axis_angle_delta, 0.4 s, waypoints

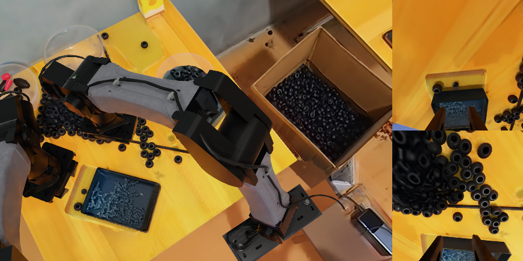R 339 -15 75, 5 -1 -100, -67 -74 -3, 38. L 304 126 79, -2 -6 -100, 61 -79 3, 29. Camera 15 -12 810, 30 -19 -93, -54 -84 0

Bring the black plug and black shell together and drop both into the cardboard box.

right position: 0.0 0.8 -2.9; rotation: 0.17 0.54 -0.83 6.1
left position: -0.7 -0.6 -3.3; rotation: -0.21 0.72 0.66 7.7; gripper: 2.9
